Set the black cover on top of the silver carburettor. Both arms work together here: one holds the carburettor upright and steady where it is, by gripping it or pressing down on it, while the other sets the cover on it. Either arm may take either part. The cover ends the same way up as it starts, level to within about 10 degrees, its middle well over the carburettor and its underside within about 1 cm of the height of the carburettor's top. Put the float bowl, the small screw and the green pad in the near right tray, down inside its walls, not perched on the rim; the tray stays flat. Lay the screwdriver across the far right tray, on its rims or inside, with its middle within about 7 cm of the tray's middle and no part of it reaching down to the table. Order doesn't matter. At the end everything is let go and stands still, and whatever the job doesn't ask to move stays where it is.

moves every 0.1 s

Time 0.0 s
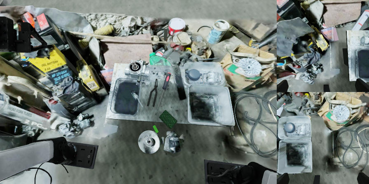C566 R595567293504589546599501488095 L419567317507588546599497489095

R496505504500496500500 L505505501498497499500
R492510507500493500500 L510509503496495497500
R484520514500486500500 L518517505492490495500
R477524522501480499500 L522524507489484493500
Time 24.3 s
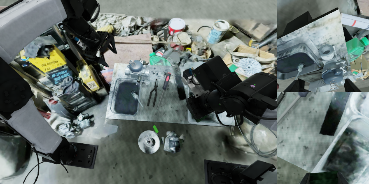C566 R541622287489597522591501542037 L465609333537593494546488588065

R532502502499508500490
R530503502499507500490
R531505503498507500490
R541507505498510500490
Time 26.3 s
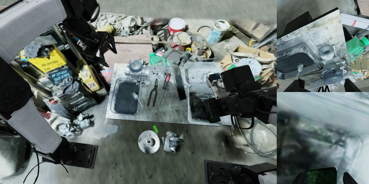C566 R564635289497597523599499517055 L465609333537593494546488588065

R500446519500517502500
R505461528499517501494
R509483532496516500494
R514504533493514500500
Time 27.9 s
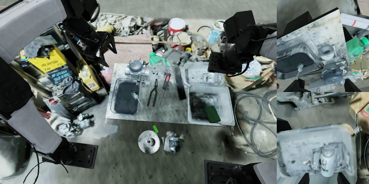C566 R570625325504597524598501481040 L465609333537593494546488588065

R506507508498503500500
R505510506498503500500
R505513506
R505514508
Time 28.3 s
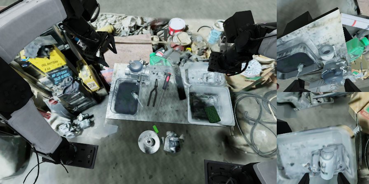C566 R570626325504597523598501479040 L465609333537593494546488588065

R505514508
R505511508
R505509507
R505508506
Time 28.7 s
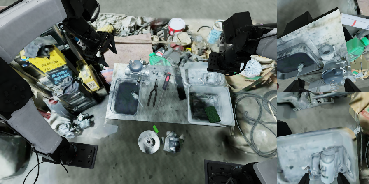C566 R570627326504597523598501479040 L465609333537593494546488588065

R505508505
R505508505
R505508505
R505508505
R505508505
R505508505
R505508505
R504506505
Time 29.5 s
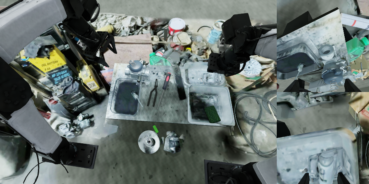C566 R571630326504598521598500478040 L465609333537593494546488588065

R502501505
R500497505
R500497503
hold
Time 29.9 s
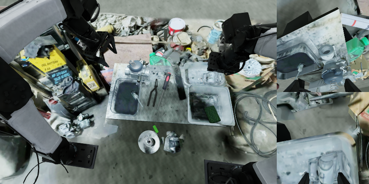C566 R571629328505597522597501478040 L465609333537593494546488588065

hold
hold
R502508499500501500500
R504516499500503500500
R504524499
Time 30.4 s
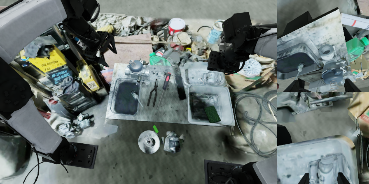C566 R572630329505597524597501476040 L465609333537593494546488588065

R503531495
R502531495
R501528496
R501518498
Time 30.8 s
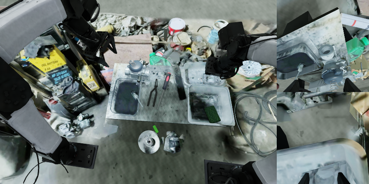C566 R572637328505597523597501475040 L465609333537593494546488588065

R500512497
R500511497499500500460
R501511495499500500460
R501506493497500499474
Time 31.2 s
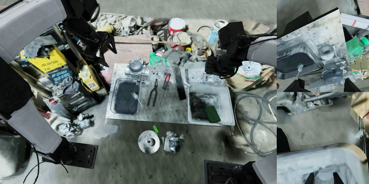C566 R572637329505597525597501475027 L465609333537593494546488588065

R501501492497500500474
R501490492497500500474
R501479492497500500490
R497458488497499500490
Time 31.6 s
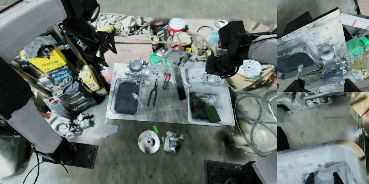C566 R572636329505597523597501475027 L465609333537593494546488588065

R494440486499498500490
R485446474500494500490
R477461463500491500490
R470482453498488499490
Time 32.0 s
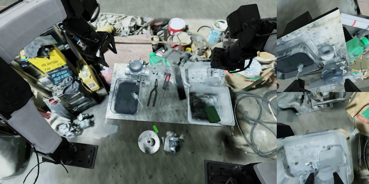C566 R569621325504596527598502479027 L465609333537593494546488588065

R475498459495490499490
R478502461496490499490
R478501463498490499490
R474499458499488500490
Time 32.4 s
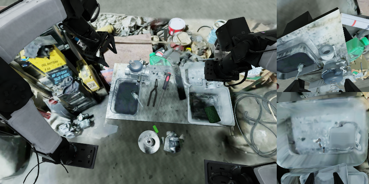C566 R561622313503598522599500489027 L465609333537593494546488588065

R477495468501490500490
R483508476501492501490
R487524480501494500490
R488533481500494500490
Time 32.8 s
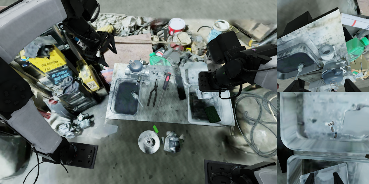C566 R556625306501598522600500496027 L465609333537593494546488588065

R490532488501495501490
R493528499504498501490
R496526503504499502490
R496526501
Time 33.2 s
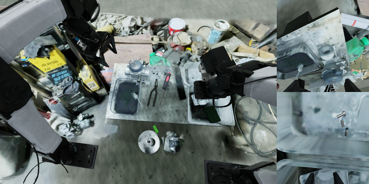C566 R555635303501598522600500499027 L465609333537593494546488588065

R496517500
R497509500
R497506500501499501514
R497506499501499500512
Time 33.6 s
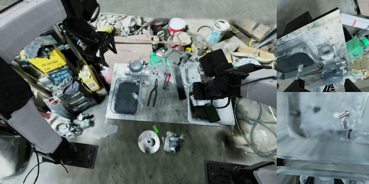C566 R555637304500597523600500499033 L465609333537593494546488588065

R497501499501499500511
R498497495
R499486493497501500500
R498475493496504501500
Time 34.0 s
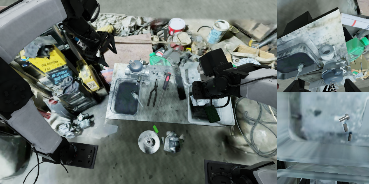C566 R555637304500597524600500499039 L465609333537593494546488588065

R500459498494510502500
R501450501491515503500
R507462508488520503492
R513482512484523503492
